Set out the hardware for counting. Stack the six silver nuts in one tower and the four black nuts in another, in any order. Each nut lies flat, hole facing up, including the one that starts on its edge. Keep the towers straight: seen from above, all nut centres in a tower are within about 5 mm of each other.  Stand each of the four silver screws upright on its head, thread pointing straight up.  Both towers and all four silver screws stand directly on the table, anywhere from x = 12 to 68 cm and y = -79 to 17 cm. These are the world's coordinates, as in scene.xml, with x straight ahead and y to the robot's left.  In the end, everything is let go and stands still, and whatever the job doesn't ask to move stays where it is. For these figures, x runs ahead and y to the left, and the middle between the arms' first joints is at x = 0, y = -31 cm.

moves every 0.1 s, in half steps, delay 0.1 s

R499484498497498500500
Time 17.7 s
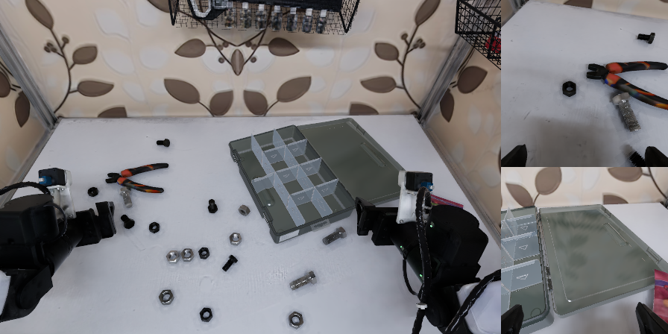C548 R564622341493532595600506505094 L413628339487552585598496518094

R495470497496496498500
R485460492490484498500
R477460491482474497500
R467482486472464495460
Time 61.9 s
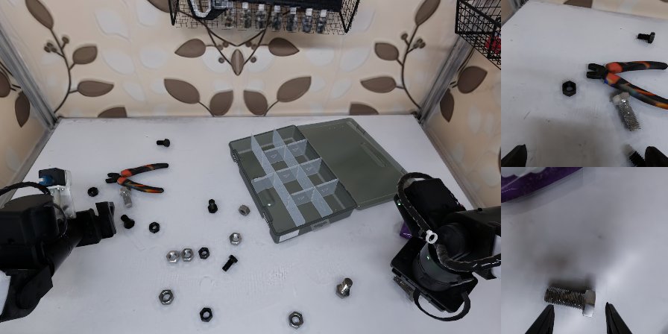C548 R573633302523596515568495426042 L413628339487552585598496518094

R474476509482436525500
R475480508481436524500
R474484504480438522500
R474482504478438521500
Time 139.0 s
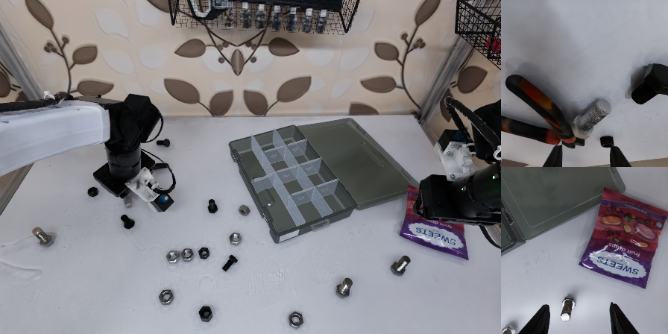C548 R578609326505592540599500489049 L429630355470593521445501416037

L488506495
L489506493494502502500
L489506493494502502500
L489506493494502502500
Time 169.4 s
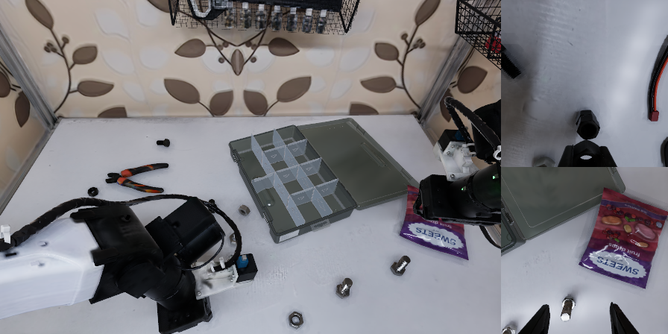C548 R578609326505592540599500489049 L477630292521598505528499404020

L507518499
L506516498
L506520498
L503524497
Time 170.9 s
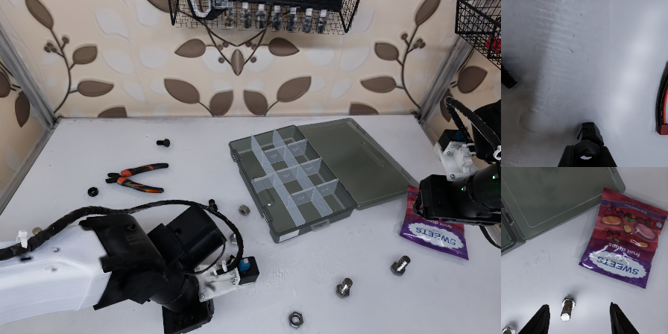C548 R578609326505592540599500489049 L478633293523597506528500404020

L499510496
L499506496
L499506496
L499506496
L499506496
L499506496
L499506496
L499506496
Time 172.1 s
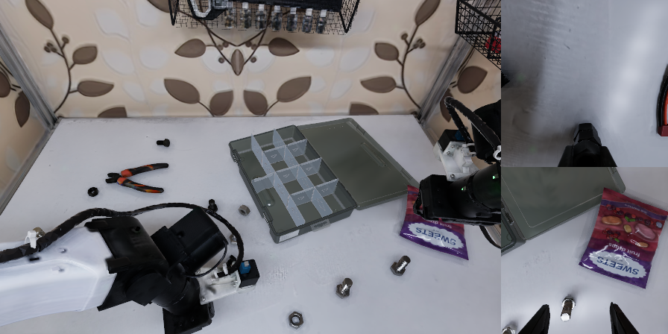C548 R578609326505592540599500489049 L478635292522598505528499404020

hold
L501498502500500500529
L501498502500500500529
L500498500500500500520
hold
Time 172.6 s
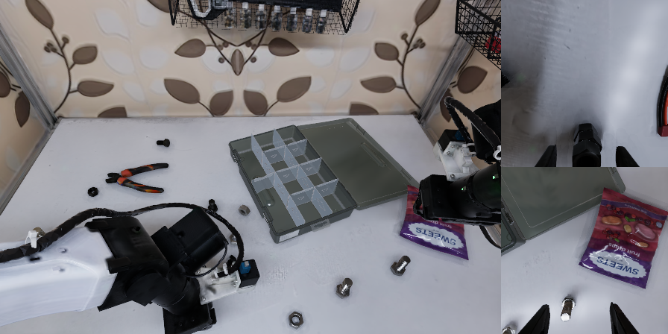C548 R578609326505592540599500489049 L478635292522598505528499404047

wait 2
L501480502
L500464500
L483440517502496499500
L469418537503494497500
L450424553503492497500
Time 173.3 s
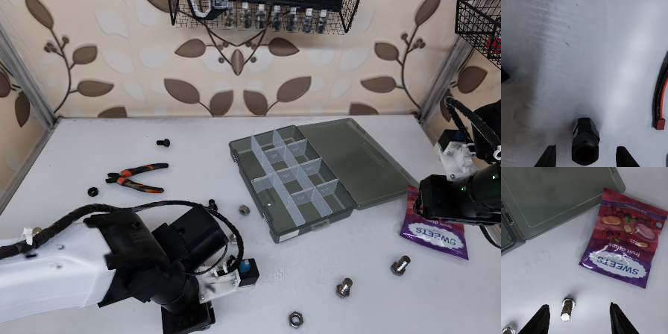C548 R578609326505592540599500489049 L477632292520598504529498404047

L434442561503490497500
L433466551500494500500
L434476548500496500500
L439476552502498499500
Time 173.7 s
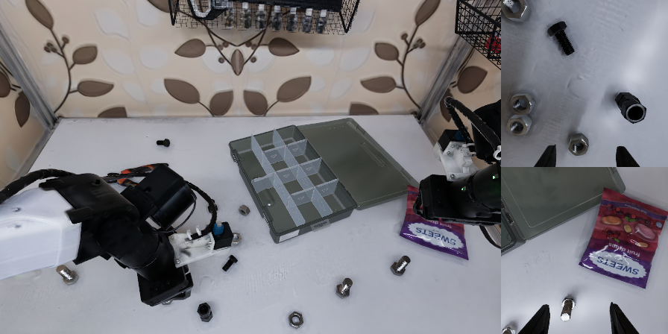C548 R578609326505592540599500489049 L467626302520598506538498408047

L443476556503498497500
L441480558503496497500
L441484558502496499500
L443488556500498497500
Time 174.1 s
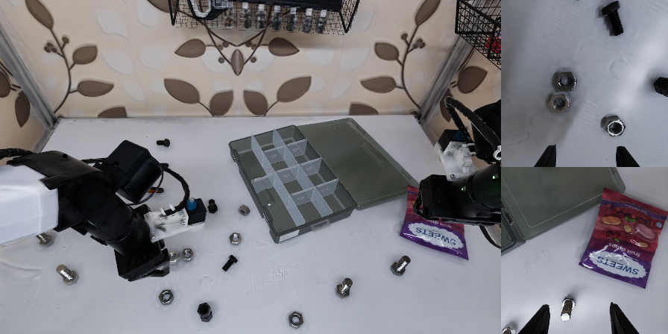C548 R578609326505592540599500489049 L456624311520598509544499410047

L441486558500498497500
L441486558500498497500
L444486555500498497500
L443488556500496497500
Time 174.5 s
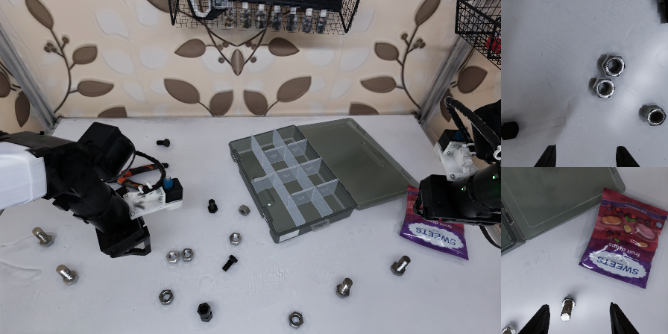C548 R578609326505592540599500489049 L446624320519598510550499413047

L440488556500496497500
L442488555502496499500
L440486556502496499500
L440486556500496497500
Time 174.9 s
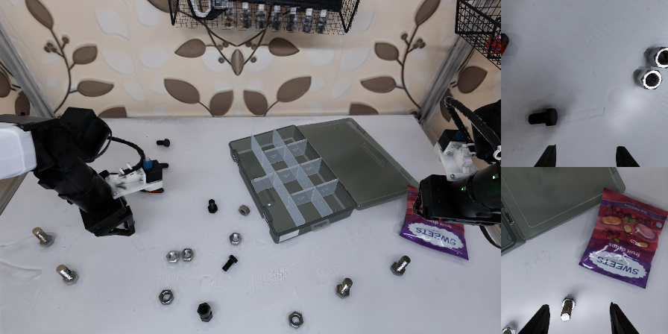C548 R578609326505592540599500489049 L436624330519598511555499416047

L440488556500496497500
L439490555500494497500
L437490553499494498500
L440488550499494498500
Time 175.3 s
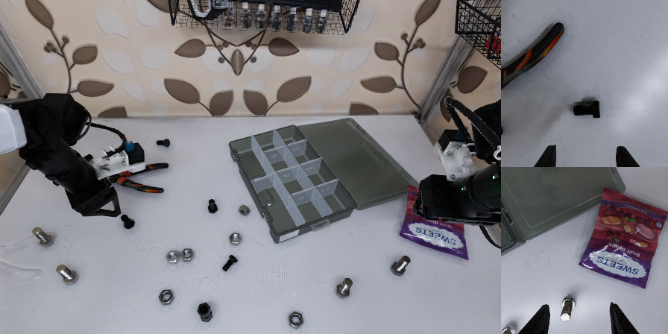C548 R578609326505592540599500489049 L426623340518597513559500420047

L437488553499494498500
L436490551499494496500
L439492549499494496500
L441498545497494497500
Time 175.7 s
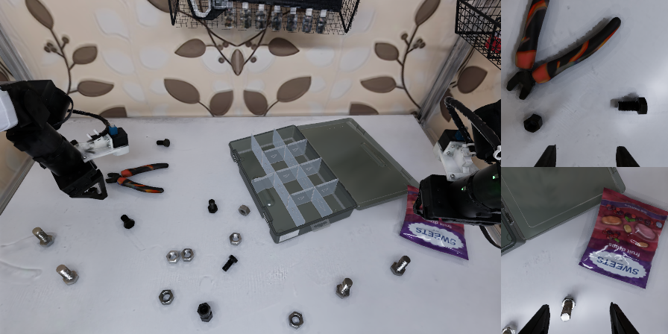C548 R578609326505592540599500489049 L416623350517597515564501423047

L450504540497494497500
L457504536497496497500
L468502522
L479508512
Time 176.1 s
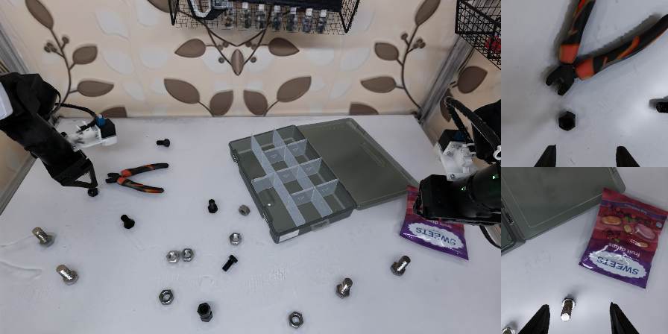C548 R578609326505592540599500489049 L408625358516597516568501426047

L485512507499500496500
L489516509
L489516509
L488514510
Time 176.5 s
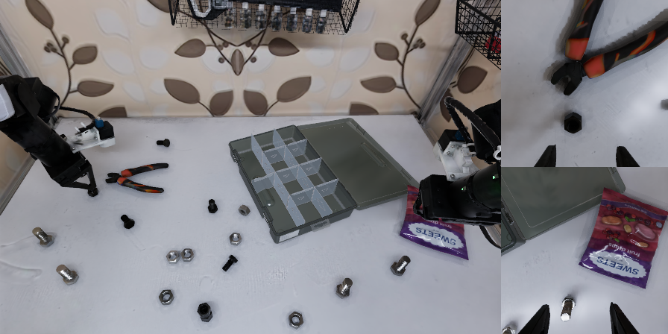C548 R578609326505592540599500489049 L406628358517598514568498427047

L491506511
L492506509
L494508508
L494512508
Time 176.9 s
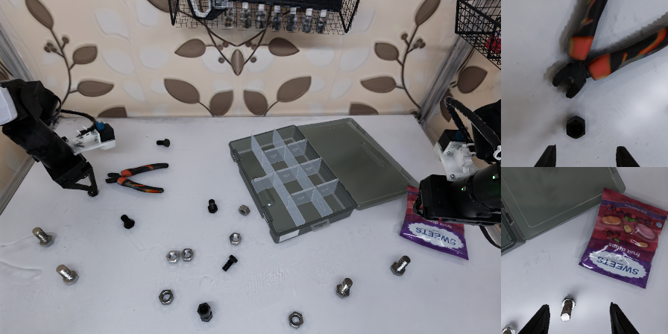C548 R578609326505592540599500489049 L405630359517598514569498427047

L494512505
L494510502
L494508500
L496506498
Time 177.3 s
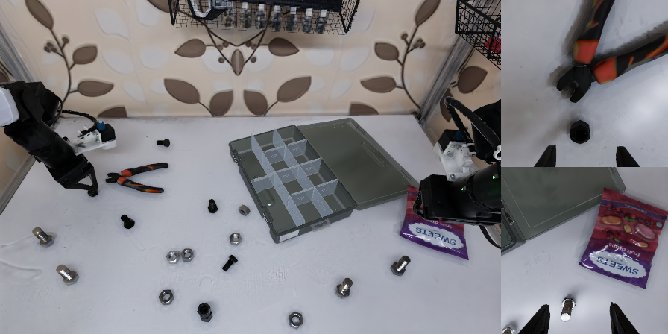C548 R578609326505592540599500489049 L405631360517597515568499427047

L495506497
L496506495
L496506495
L496506495
L495506494
L495506494
L496506495
L496506495
L495506494
L495506494
L496506495
L496506495
L496506495
L495506494
L495506494
L496504495
L498506494
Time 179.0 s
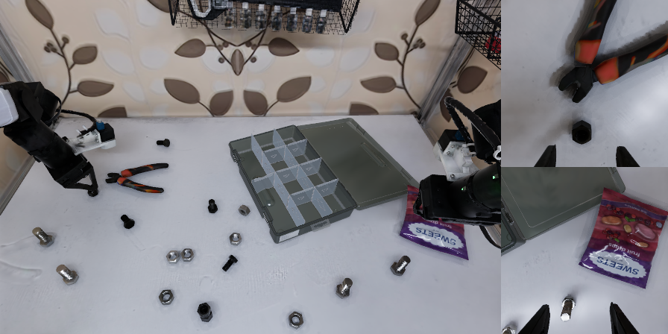C548 R578609326505592540599500489049 L405631361517597515568500427047

L499506496
L499504496
L499504496
L499504496
L499504496
L493516495
L487528498
L489526499
L492528499
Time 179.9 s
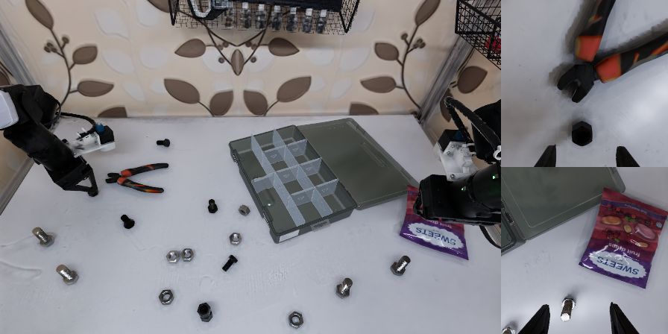C548 R578609326505592540599500489049 L404633360518597514568498427047

L496522501
L498520501
L498520504
L497520503
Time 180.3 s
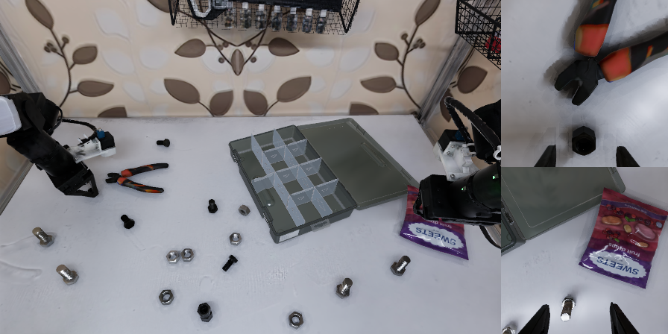C548 R578609326505592540599500489049 L403637360518597514568498427047

L497520503
L498520501
L498516501
L498510501
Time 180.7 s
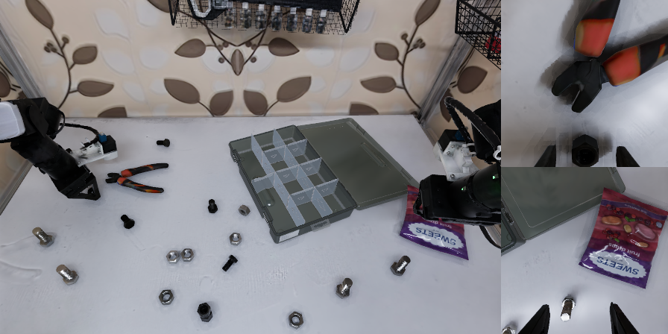C548 R578609326505592540599500489049 L403640360518597514568498427047

L498504501
hold
hold
hold
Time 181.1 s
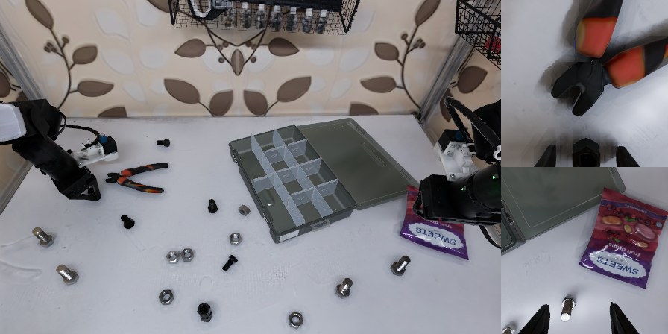C548 R578609326505592540599500489049 L403640361518597514568498427047

L499502498500498500461
L499502498500498500461
L499502498500498500480
L499500498498498501490
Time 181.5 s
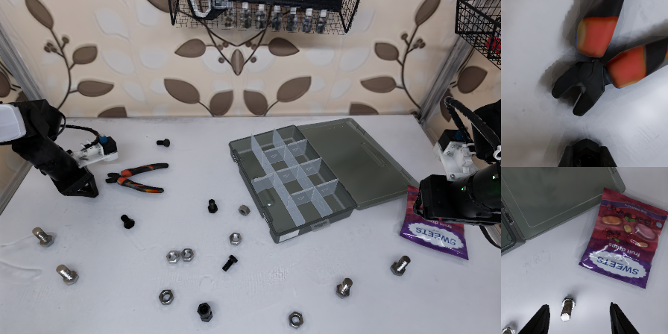C548 R578609326505592540599500489049 L403641361518597515568498427020

L499500498498500501490
L499500498498500501490
L499482498
L499464498
L512432487
L526402478
L546402461
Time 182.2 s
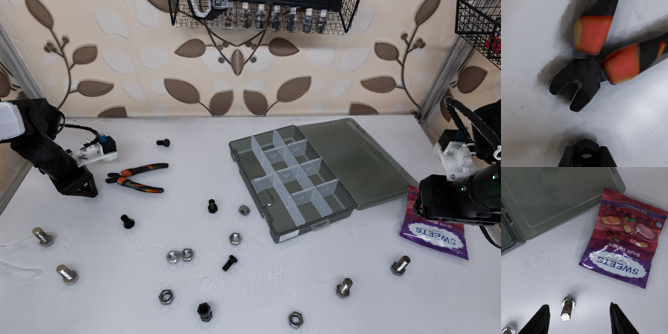C548 R578609326505592540599500489049 L403639359519597512568496427020

L560404450507502502490
L572424439507502502490
L553450455
L549464459
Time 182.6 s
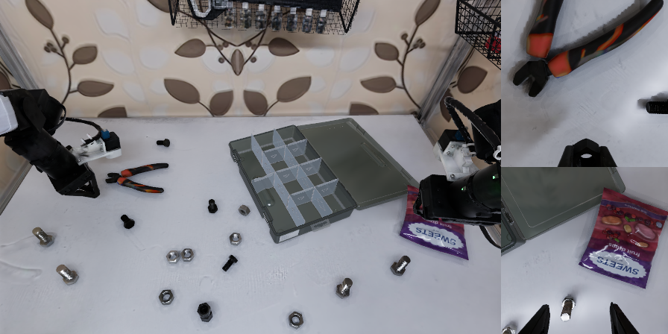C548 R578609326505592540599500489049 L412629351519597512566496425020

L549468459505498503490
L558466445507498505490
L545460467510500505490
L545458470512498505490
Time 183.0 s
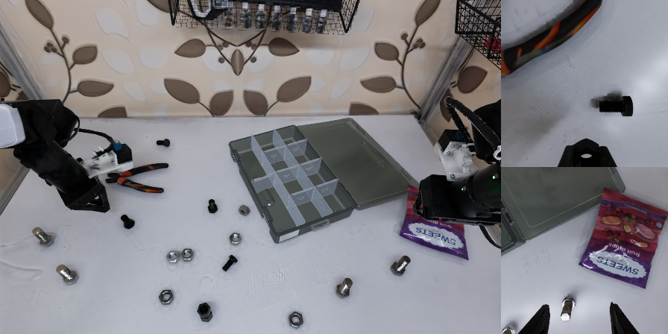C548 R578609326505592540599500489049 L421629341520598508565493424020

L545464467512496505490
L554468449510496505490
L544468465510498505490
L544466468511498504490
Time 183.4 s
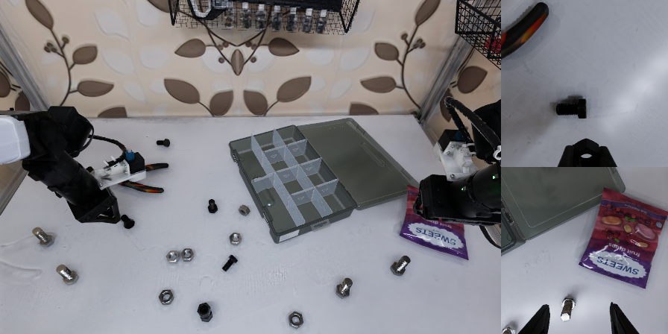C548 R578609326505592540599500489049 L430627334520598509563494423020

L544470465510496505490
L552472450508496504490
L542470467508496504490
L541470468511494504490
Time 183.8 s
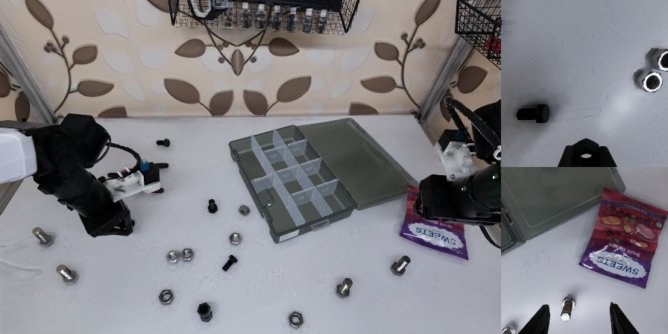C548 R578609326505592540599500489049 L438626326520598509562494421020

L543474464510494505490
L551476449508494504490
L543474464508496504490
L540474466510494502490
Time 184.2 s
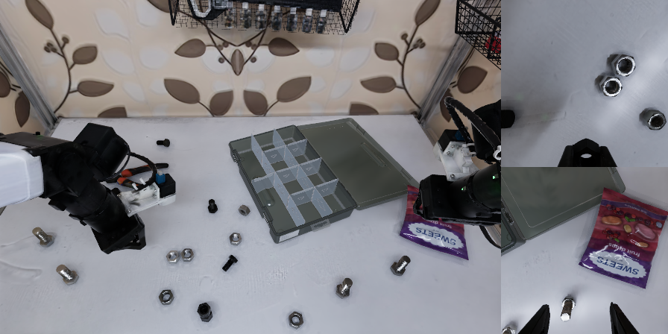C548 R578609326505592540599500489049 L447624318520598509560495420020

L543476464508494504490
L550476450508494504490
L541476462508494504490
L537476463510492502490
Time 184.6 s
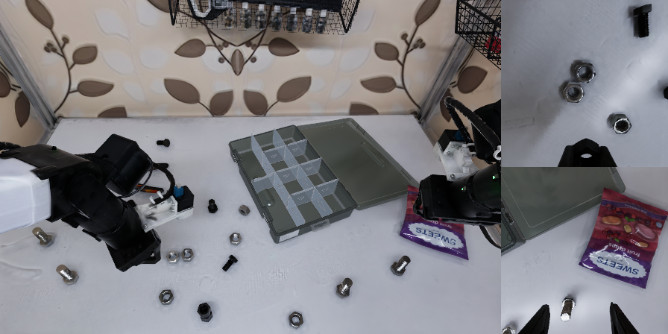C548 R578609326505592540599500489049 L455623311520598509558496419020

L540478461507490502490
L548480449507492502490
L539478462507494502490
L537482463507492502490
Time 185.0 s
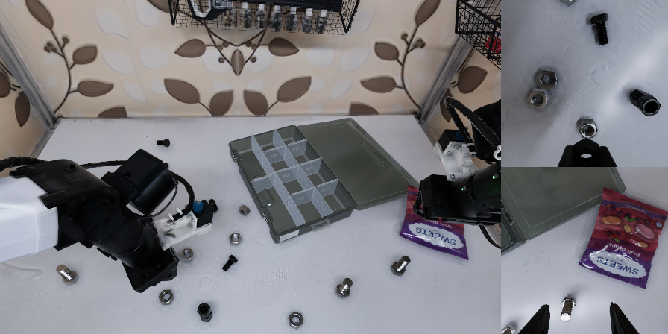C548 R578609326505592540599500489049 L464622303519598509557496418020

L536484465508490501490
L539486462508492501490
L531486471508492501490
L522488486510490499490
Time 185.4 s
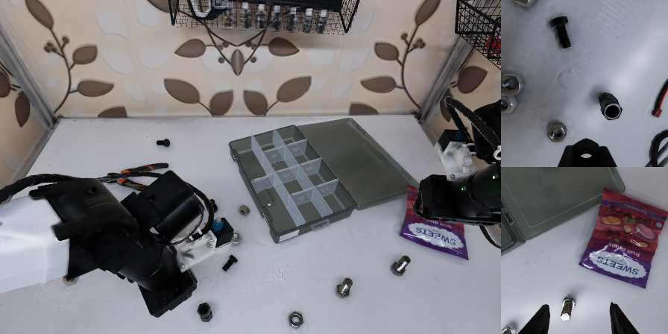C548 R578609326505592540599500489049 L471622295518598507556496417020

L520494493510490499490
L519498494512492498490
L519500494510494499490
L514500498510494499490
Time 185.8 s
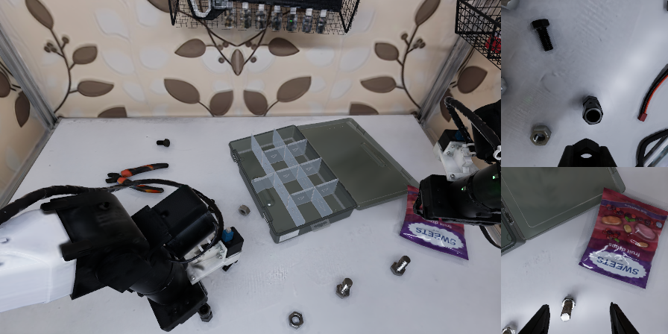C548 R578609326505592540599500489049 L474623292518598508557496418020

L514496504510494499490
L509502508510494499490
L505508509508494501490
L503512510508496501490
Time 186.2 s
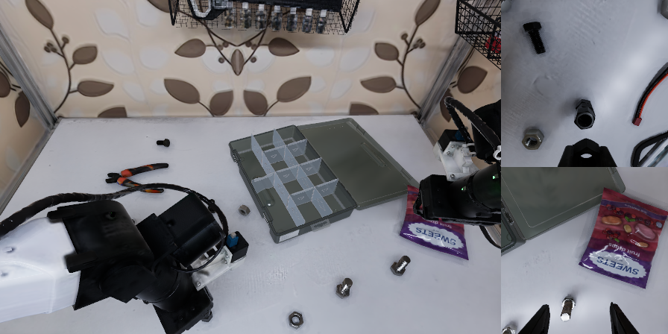C548 R578609326505592540599500489049 L476624291519598509558497419020

L505508509508496501490
L506502510507496499490
L506496510507498499490
L503494510507498499490
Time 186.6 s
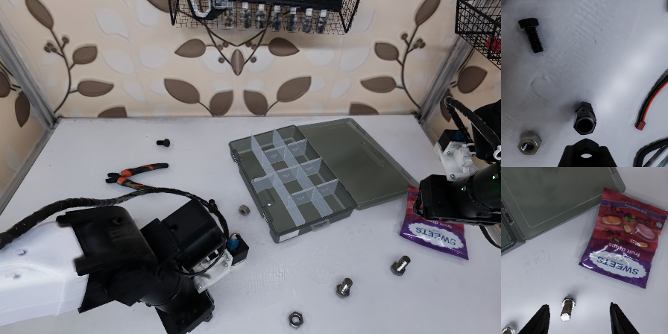C548 R578609326505592540599500489049 L476626291518598509558497419020

L502494509508498501490
L502494509508498501490
L502494509508498501490
L502494509508498501490
L502494509508498501490
L501494507507498499490
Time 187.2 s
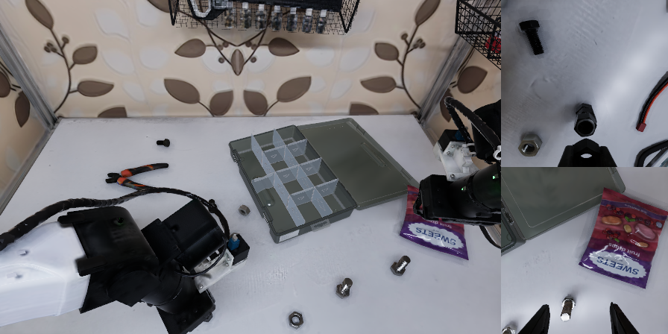C548 R578609326505592540599500489049 L476626291518598510558498419020

L500494506
L500494503
L500494503
L500494503
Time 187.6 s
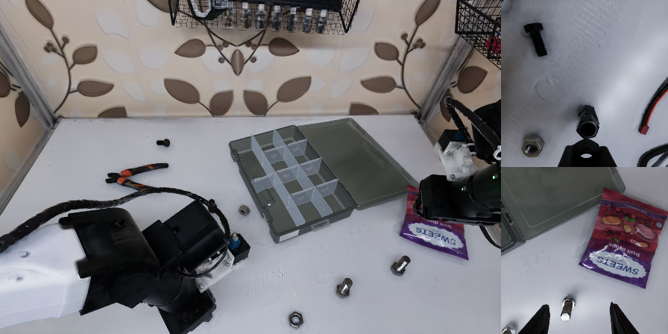C548 R578609326505592540599500489049 L476626292517598512559499419020

L501494502
L501494502
L500494500
L500494500
L500494500
L500494500
L500494500
L501492502
L501492502
L501492502
L501492502
L501494502
L504502502
L506510500
L507518499
L507520499
L507516502
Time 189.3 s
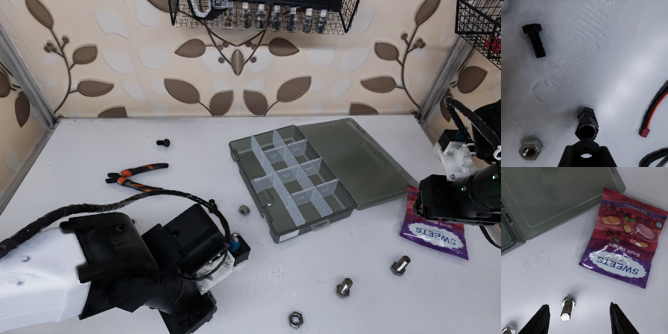C548 R578609326505592540599500489049 L477627291518597513559500419020

L505518503
L504522502
L501528502
L500526500
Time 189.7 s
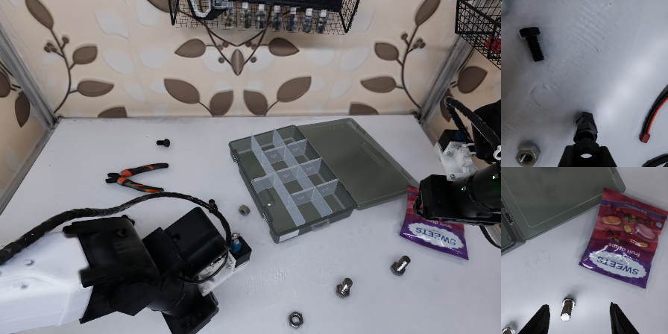C548 R578609326505592540599500489049 L477629291520597514559500419020

L501518502
L501512502
L501510502
L500510500
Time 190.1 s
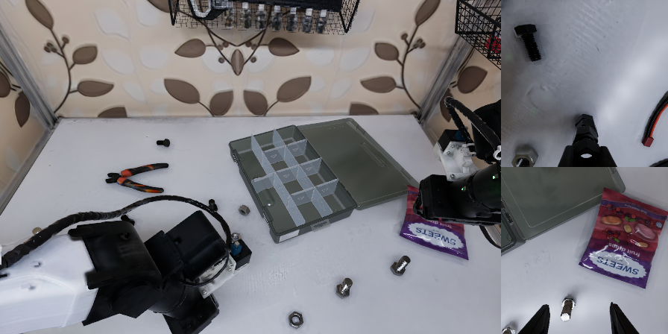C548 R578609326505592540599500489049 L477630291520597514559500419020

L500510500
L500510500
L500510500
L500512500
L500510500
L500506500
hold
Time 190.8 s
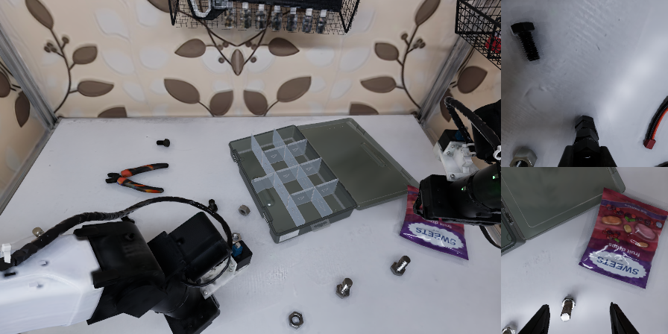C548 R578609326505592540599500489049 L477631291519597513559500419020

hold
L500502500498500501529
L500502500498500501529
L500502500498500501519
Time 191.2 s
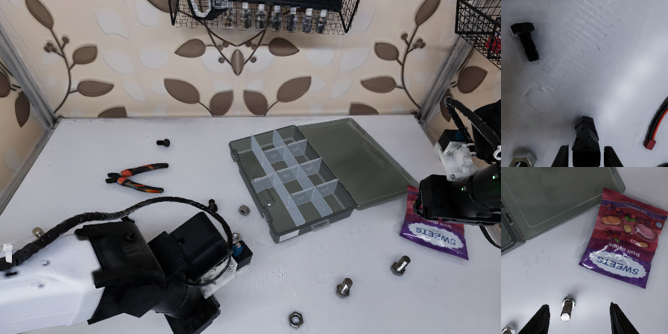C548 R578609326505592540599500489049 L477631291518597513559500419037

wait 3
L500480500
L500462500
L506438519503496495500
L514418538507492489500
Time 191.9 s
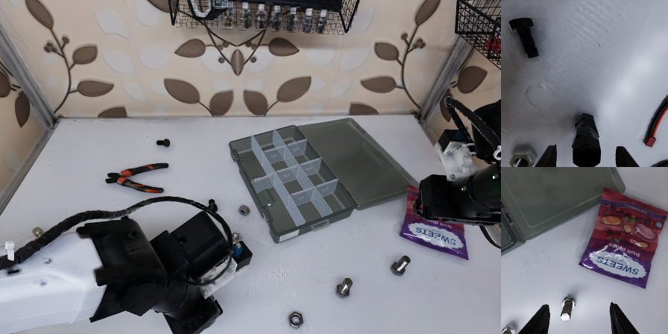C548 R578609326505592540599500489049 L477630291517598512559500419046

L519428563514486483493
L520444580516482479493
L513464562513486484500
L521472571516486481500
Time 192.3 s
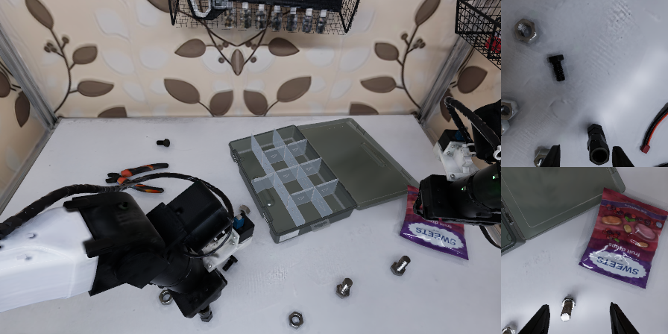C548 R578609326505592540599500489049 L480623299522596518564500423041

L533476582519486479500
L529480575517486480500
L533476585522484479500
L536472592525484476500
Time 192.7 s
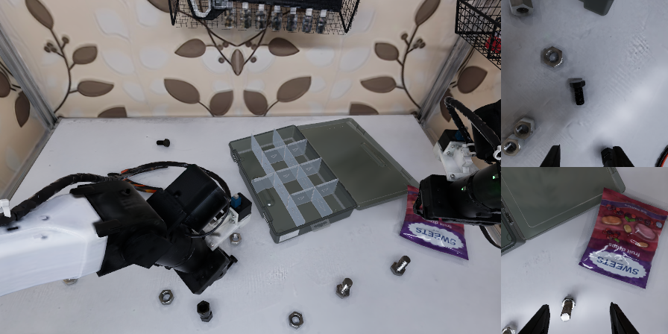C548 R578609326505592540599500489049 L482623308526593524569500427041

L533472582522486479500
L534470589523484478500
L536468595527482477500
L533466585524486479500
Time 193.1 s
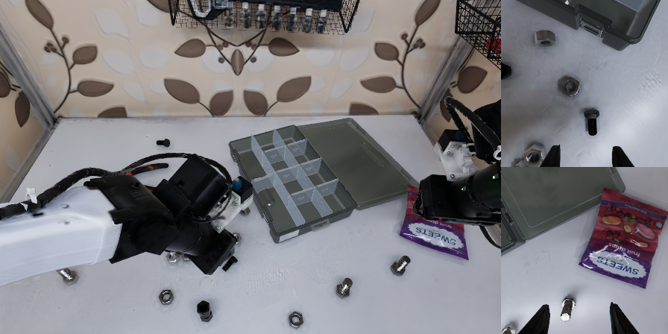C548 R578609326505592540599500489049 L485623317530590533574500432041

L532466593526484478500
L536464601529482478500
L531466589527484480500
L530472588527486480500
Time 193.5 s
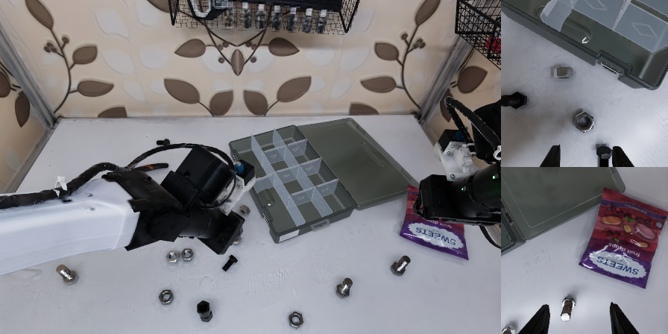C548 R578609326505592540599500489049 L488624328533585542578500438041

L527476582526486481500
L526478580524486482500
L523486567521490485500
L520484554520492486500
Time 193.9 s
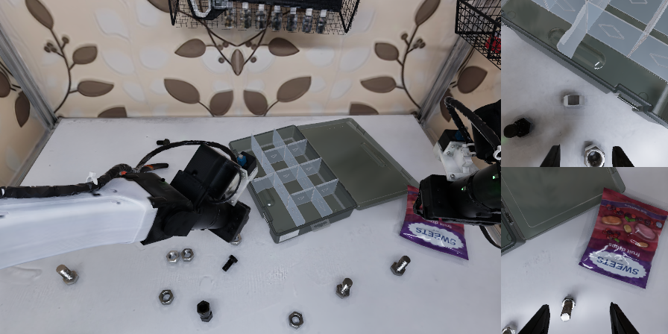C548 R578609326505592540599500489049 L491626336534580549582501442041

L518486545517494486500
L515488540514494488500
L510492533512496490500
L506490529510496494500
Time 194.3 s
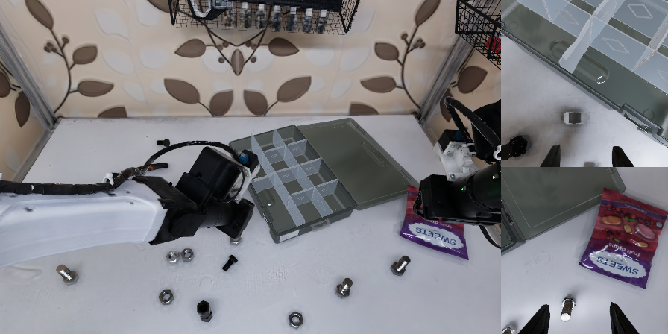C548 R578609326505592540599500489049 L493628339535577552583500444041

L505492527510496494500
L502496524509496495500
L504502523508498494500
L501498520508498494500
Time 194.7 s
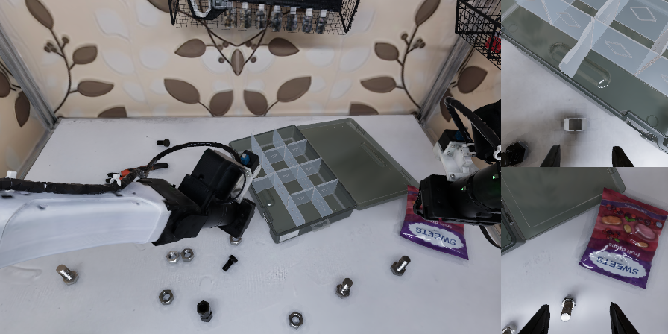C548 R578609326505592540599500489049 L494629340536577554583501444041

L501494517508498494500
L500492516506498495500
L500490516506498495500
L500492516506498495500
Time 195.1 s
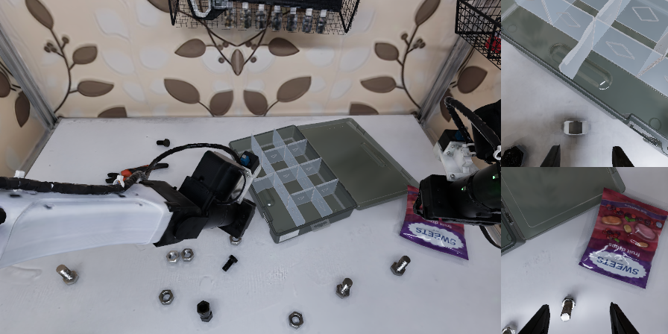C548 R578609326505592540599500489049 L494630341536576554583500444041

L500492516506498495500
L499492514505498496500
L499492514505498496500
L498492513505498496500
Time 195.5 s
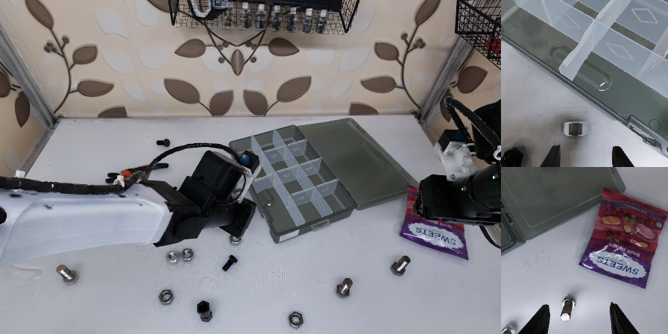C548 R578609326505592540599500489049 L494630341536576555583500444041

L499492514505498496500
L499492514505498496500
L499492514505498496500
L499492514505498496500
L499492514505498496500
L499492511
L501494507
L503496503
hold
